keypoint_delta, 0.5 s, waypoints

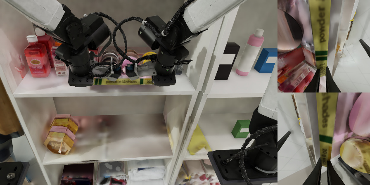R 88 367 555, -3 88 48, -8 -48 87, 12. L -156 363 531, -9 86 50, 7 50 -86, 13. Camera 769, 3 60 80, 100 -5 0

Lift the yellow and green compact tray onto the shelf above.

R499514522493495508494507486 L493515523511496508513510486
